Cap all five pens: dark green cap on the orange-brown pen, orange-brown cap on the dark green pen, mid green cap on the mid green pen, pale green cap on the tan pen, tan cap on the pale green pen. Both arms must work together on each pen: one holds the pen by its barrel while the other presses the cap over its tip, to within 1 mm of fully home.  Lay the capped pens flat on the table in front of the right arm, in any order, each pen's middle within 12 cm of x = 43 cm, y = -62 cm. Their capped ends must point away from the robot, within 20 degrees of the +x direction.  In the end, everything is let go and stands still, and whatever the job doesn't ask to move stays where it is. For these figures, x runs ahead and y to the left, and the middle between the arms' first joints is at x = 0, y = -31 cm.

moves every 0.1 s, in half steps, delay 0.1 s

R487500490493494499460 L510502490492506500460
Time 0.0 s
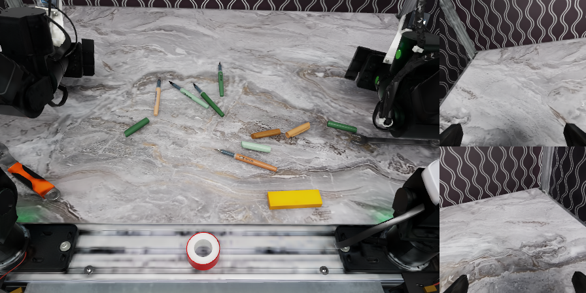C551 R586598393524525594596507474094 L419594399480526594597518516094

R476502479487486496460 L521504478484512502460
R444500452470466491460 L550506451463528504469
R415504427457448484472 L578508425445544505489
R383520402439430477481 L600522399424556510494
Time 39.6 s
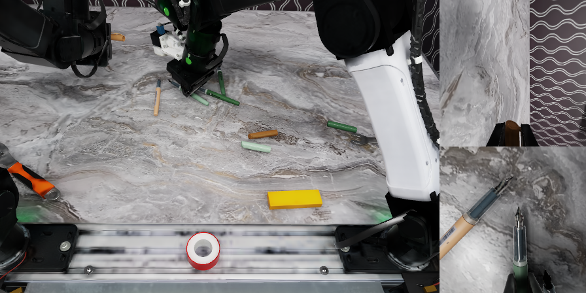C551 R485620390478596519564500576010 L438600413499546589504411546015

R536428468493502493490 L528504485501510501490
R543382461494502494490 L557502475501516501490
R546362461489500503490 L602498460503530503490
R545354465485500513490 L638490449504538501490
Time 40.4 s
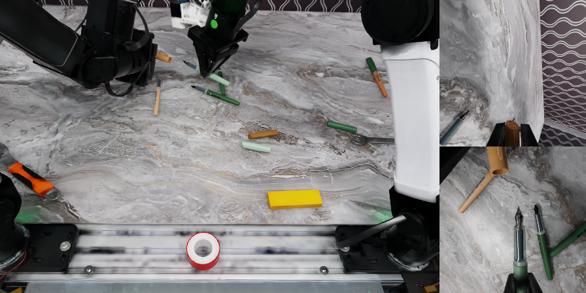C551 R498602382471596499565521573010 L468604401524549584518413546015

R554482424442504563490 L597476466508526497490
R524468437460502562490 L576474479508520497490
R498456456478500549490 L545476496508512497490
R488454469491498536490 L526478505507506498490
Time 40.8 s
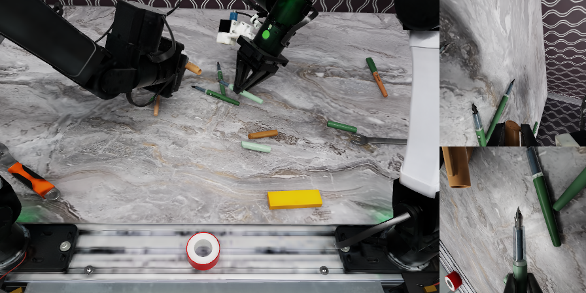C551 R511606375450583474562555556010 L483603393537548580524412542015

R488458480498498526490 L514484508506502500490
R493464485499498518490 L511484508506502500490
R495468485499500516490 L511486508506502500490
R497470483497500514490 L510488507
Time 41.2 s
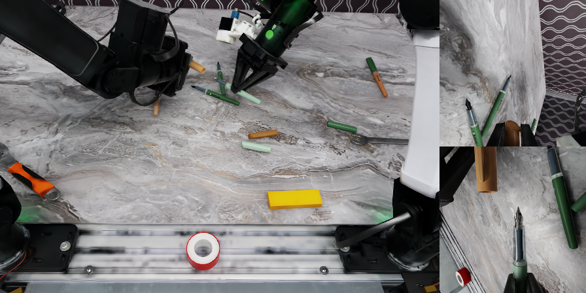C551 R509604373444578472557560556010 L485602393538547580524412541015

R498472484499500513490 L510488507
R498472484499500513490 L509486508
R498472484497500511490 L509486508
R498472484497500511490 L509486508
R498472484497500511490 L509486508
R498472484497500511490 L509486508
R500472483497500511490 L509486508
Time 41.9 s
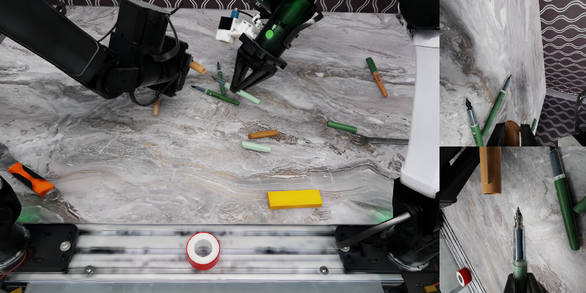C551 R509603373443577472556561556010 L485602393538547580524412541015

R500476486499500510490 L507488507
R501484490500500506490 L504494504
R503492494
R503496494
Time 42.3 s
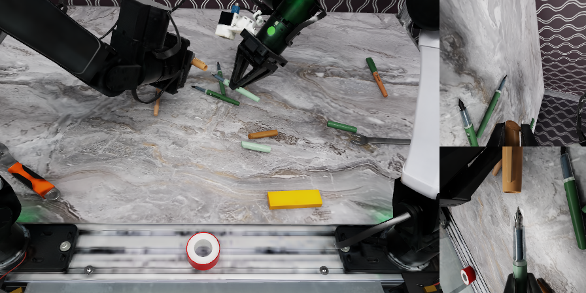C551 R508601372441576472553563557010 L486601394538546580524412540015

R503494494 L501496501
R503494494 L501496501
R503494494 L501496501
R503494494 L501496501
R503494494 L501494501
R503496494 L501496501
R503496494
R504496496
R503494497
R503494497
R500496497 L499502499
R497498497 L497506497497500503490
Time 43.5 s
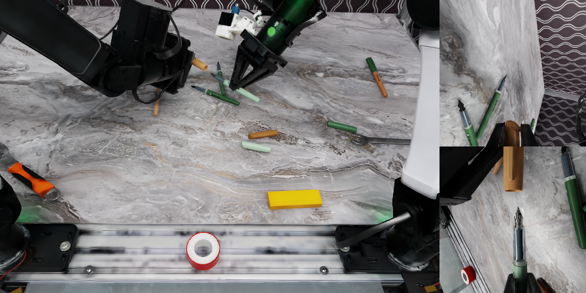C551 R508601372441576472553563557010 L486601394538546580525411539015

R497498497 L494512494494500503490
R497498497 L493518493493500504490
R499498496 L493518493492500506490
R500498497 L493518493492500506490
R500498497 L493518493493500504490
R500498497 L493514493493500504490
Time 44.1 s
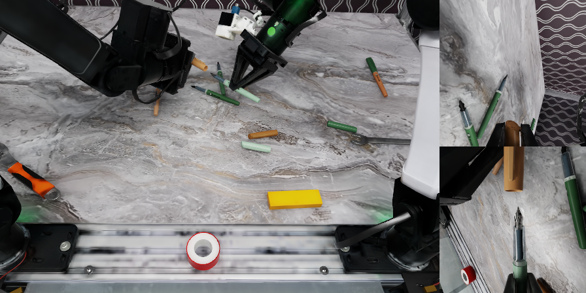C551 R508601372441576472553563557010 L486601394538546580525412539015

R499498496 L494514494494500503490
R499498496 L494514494494500503490
R499498496 L494514494494500503490
R500496497 L494514494494500503490
R500498497 L494514494494500503490
R500498497 L494514494494500503490
R499498496 L494512494
R499498496 L496510496
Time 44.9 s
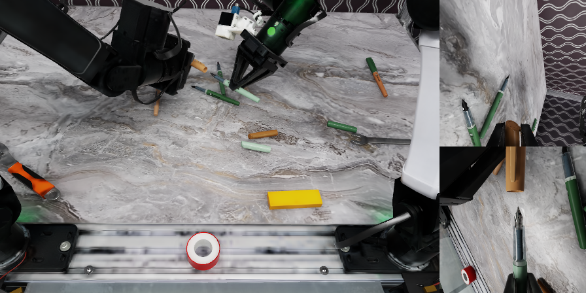C551 R508601372441575472553563557010 L486602394538548579526412540015

R500498497 L497506497
L497504497
L497504497
R500498497 L500502497
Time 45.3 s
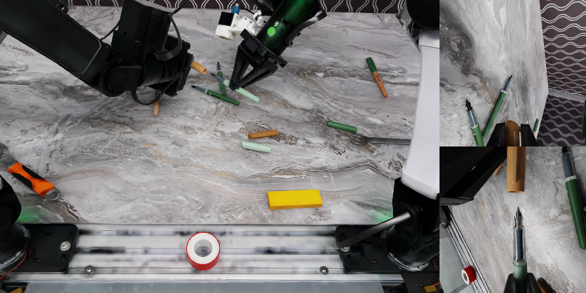C551 R508601372440575472553563557010 L485602393537549579527413541015

R500498497
R500498497
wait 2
L500502497
L501502496
L504502493499502501490
L508502491499504501490
L514502488
L517500486500506500490
L520498485501506499490
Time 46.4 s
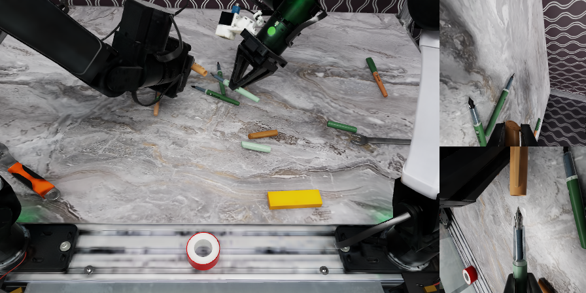C551 R508600372440575471553564556010 L486603392537550578528413542015

L520498485501506499490
L521498484501508499490
R499498504 L522498483501508499490
R496498507 L529498478500510497490
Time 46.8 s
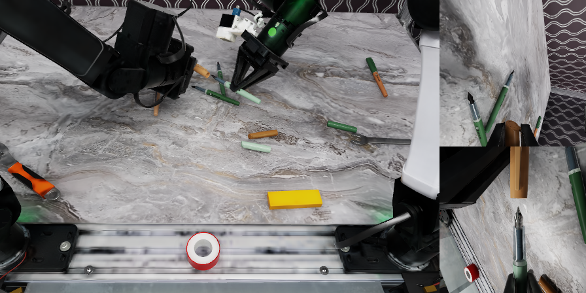C551 R509601371441575470554564555010 L487603392538550578528413541015

R496498507 L535500472499512499490
R496498507 L535502470499512499490
R497498509 L533504471497510500490
R493496513507498504490 L536502465499506501490
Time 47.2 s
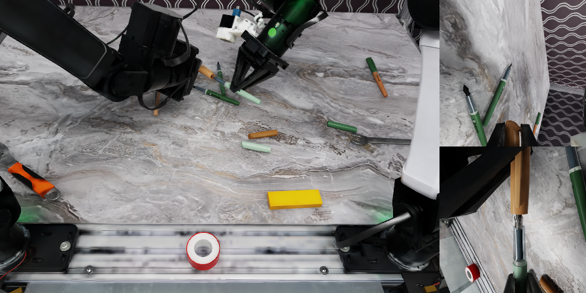C551 R509601370441575470554565554010 L490602390539548578529413539015

R492496517509498505490 L539502460500502503490
R484492526516496510490 L546500455
R479488533520496514490 L546502455500504503490
R481488534519496512490 L536504465499506501490
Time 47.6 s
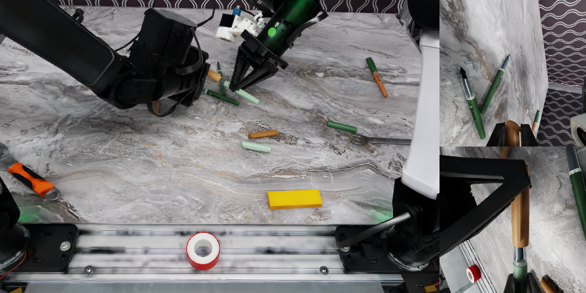C551 R508600371440574470554565554010 L495601386538547580529412538015

R485490530519496510490 L524508475497506500490
R484490529516498510490 L522508480494508500490
R484490529516498510490 L522508480494510500490
R485490530516498510490 L522510480494510500490
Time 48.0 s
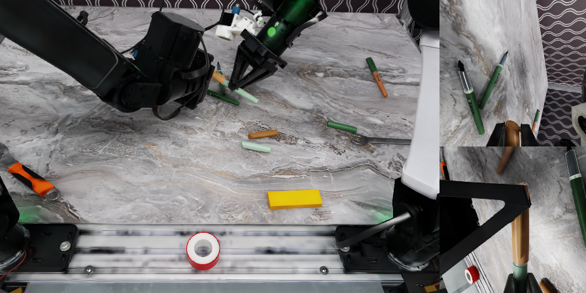C551 R508600371439574471553565555010 L495601385536546581529412537015

R485490530516498510490 L524510478496510499490
R484490529516498510490 L524510478494510500490
R484490529516498510490 L522510480494510500490
R484490529516498510490 L522510480496510499490
R484490529516498510490 L524510478496510499490
R484490529514498508490 L524510478494510500490
R484490529514498508490 L524510478493510499490
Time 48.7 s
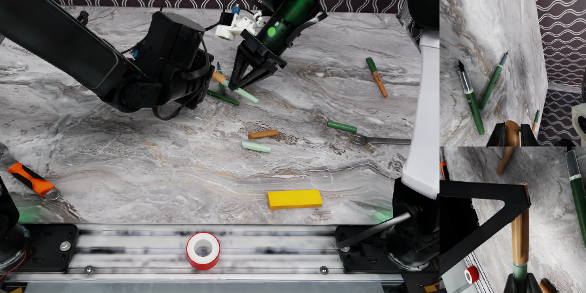C551 R508600371439574471552565556010 L495601385536546581529412537015

R485490530514500508490 L524510478493510499490
R485490530514500508490 L524510478493512499490
R485490530514500508490 L524510478493512499490
R485490530514500508490 L524510478493512499490
R485490530514500508490 L524510478493512499490
R484490529514500508490 L524510478493512499490
R485490527514500508490 L522510480494510497490
R475480540522498515490 L540506467493520496490
R466472553529498519490 L558504451491530492490
R449458573539498529490 L586500428488544486490
R434446592552496539490 L613496406485558480490
R428440600555496541490 L620494399485562480490
R426436606557496544490 L627494391484566479490
R428440600555496541490 L620494399485564480490
R433444596553496540490 L613496403485560480490
R453462569537498528490 L578498433490542487490
R473478543522500515490 L545500462494524492490
R479486533516500512490 L533502474496518496490
R486492523511500508490 L522502483497512497490
R486492523511500508490 L524502481497512497490
R485492524511500508490 L524502481497512497490
R485492524511500508490 L525502480497512497490
R485492524511500508490 L525502480497512497490
R485492524511500508490 L525502480497512497490
R485492524511500508490 L525502480497512497490
R485492524511500508490 L525502480497512497490
R485492524511500508490 L525502480497512497490
R490494516507500504490 L515502487497508497530
R496498507503500503490 L507502493499504499530
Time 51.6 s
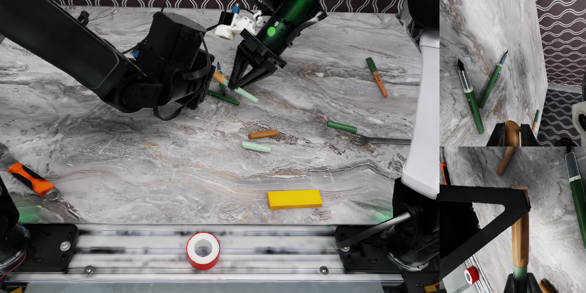C551 R508600372439574471552565556010 L496601384536546581529412537017

R499500501 L501500496500502500523
R509508479490500493490 L480498515503492500500
R514510471486500492490 L475494515504490501500
R516510469484500490490 L476492510504490501500
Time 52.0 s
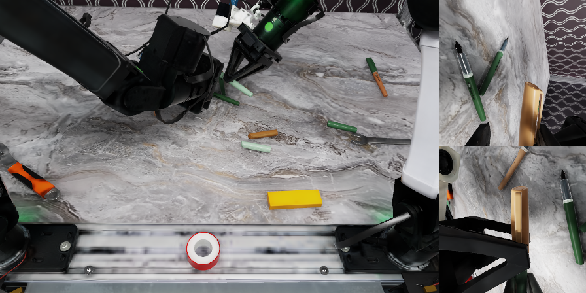C551 R506599376436573477549563560010 L499601381541547578531412537043

R519510471486500489490 L467480485503490503500
R523510473486502489490 L454466461504492504500
R555512483490510482490 L454460444506502520500
R582514493495518476490 L461460443508512535500
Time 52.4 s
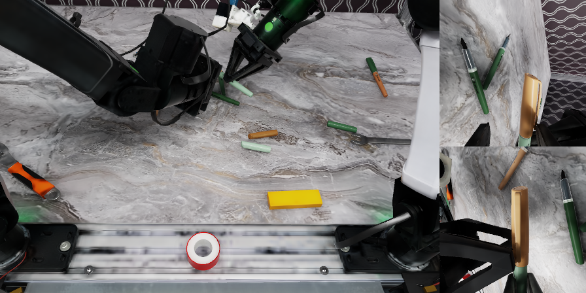C551 R506599376436573477550563560010 L498599377542548577532413537043

R630518509501530465490 L481480462510530559488
R665524525506540456490 L494504475509544580488
R683532532507548449490 L510508484512560589493
R689536532506550445490 L522508483512572592500
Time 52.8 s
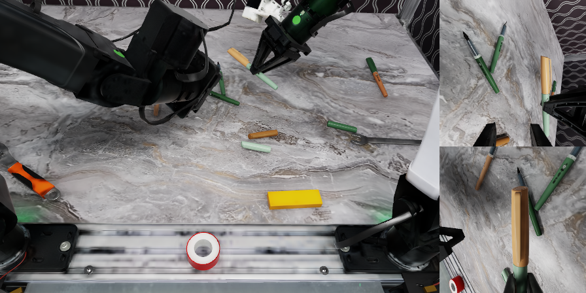C551 R522597381440579493564554555010 L498595370543556571558423527032

R686540529502550443490 L522522477510580593500
R686540529502552443490 L521530473509586595500
R687540527499554443490 L519530471506590589500
R689538526497556445490 L521524473506594583500
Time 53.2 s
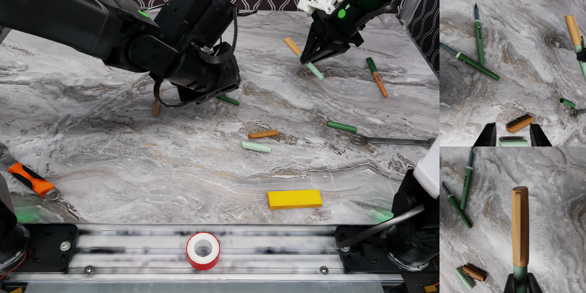C551 R549598391458590515586534538010 L505595367543571556588452494032

R679538525496554446490 L519522471504598576500
R670536525495552448490 L516524471503600572500
R640548521493544455490 L515524470501602568500
R615562522491538463490 L515522470498604562500
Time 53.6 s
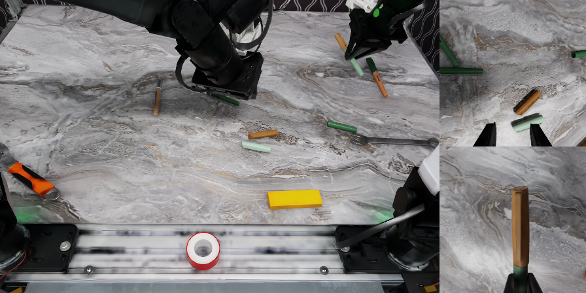C551 R574600399483594528598513514010 L513596363539584536585482450032

R578576511487526473490 L515522470497604555500
R552582503484516479490 L512522470495602548500
R534568494484510485490 L505532474495588540500
R527558487484508488490 L502540480494574533500
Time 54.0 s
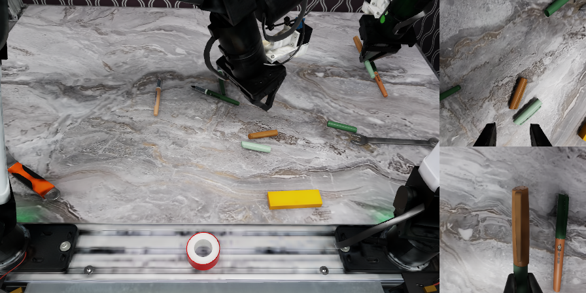C551 R583606404494595531600505504010 L520598360533592519558497418032

R522550477484508490490 L497550489493552524500
R519546471481506490490 L496554499496534518500
R518546467480506492490 L492544503497518511500
R518546464479506491490 L495532509502510507500
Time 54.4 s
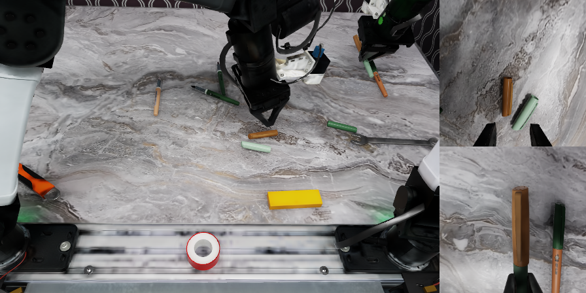C551 R584607406496594534600503503010 L522605357525597505529498404032

R518548464479506491490 L495516511
R519548463479506491490 L495508511
R518548461477506492490 L493508513
R518548461477506492490 L493508513
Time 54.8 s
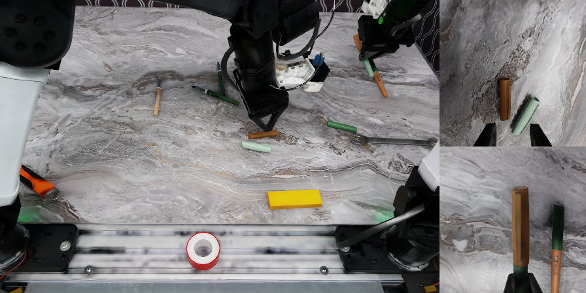C551 R584607407496594534600503503010 L523607357524597504526498403032

R518548461477506492490 L493508513
R518548461477506492490 L493508513
R518548461477506492490 L493508513
R518548461477506492490 L495508511
R513544463479506493490 L493508510
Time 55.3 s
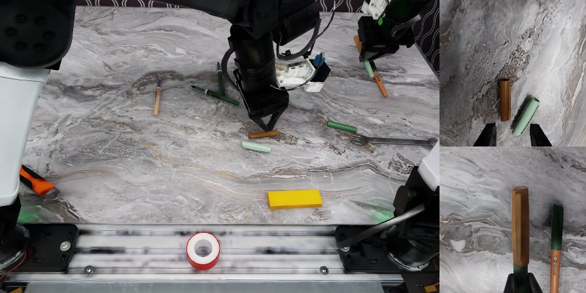C551 R585608406497594533600502502010 L523607357524597504525498403032

R511530469483504495490 L495506509
R505512480491502497490 L493504507
R503504489 L493504507
R501502490 L493504507
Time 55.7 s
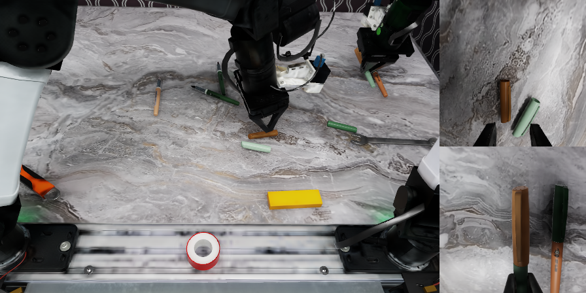C551 R586613403500596526600500501010 L523608357524597504525498403032

R501500493 L493504507
R501500496 L493504507
R501500496 L494504506
R501500496 L494504506
R503500494 L496504504
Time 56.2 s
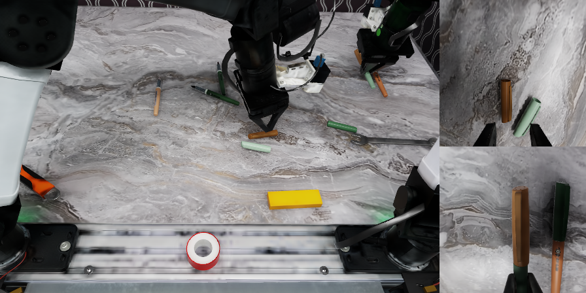C551 R586613403500597526600500501010 L523608357524597505525498403032

R501500496 L494504503
R500500494 L494502503
R500500494 L494502503
R500500494 L496502501
R500500494 L496502501
R500500494 L496502501
R499498496 L496502501
R500498497 L496502501
L496502501
L496502501
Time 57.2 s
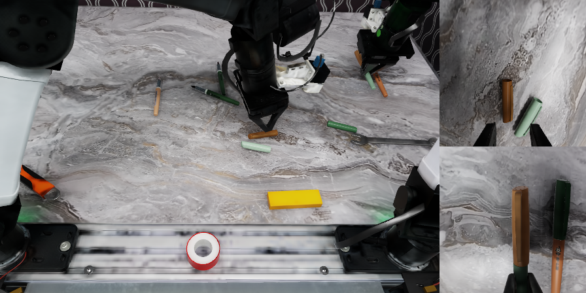C551 R586613402500597525600500501010 L522608358524597505525499403032

L496502501
hold
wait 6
R500502503 L499508499500502500500
R500506506 L497514500500506500500
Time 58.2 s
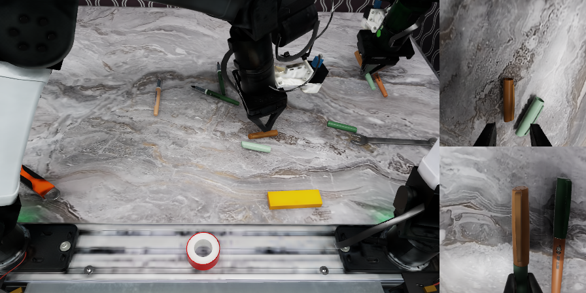C551 R586613402500597525600500501010 L522608358523597505525499403032

R502520510 L504534504
R502530516 L513546510
R503538517 L519554510
R502542516 L519554507
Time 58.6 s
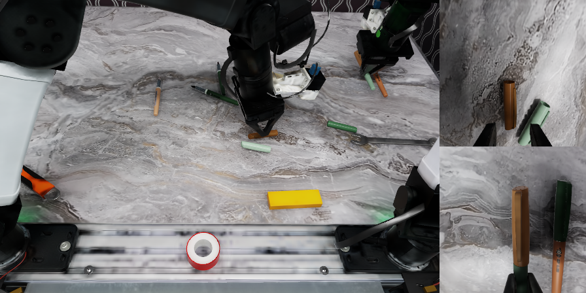C551 R586614402500597525600500501010 L522612358523597505524499403032

R502536510500500500517 L516540507
R500530508500500500517 L514528505
R500522506500500500514 L511522503
R500518506 L510522501
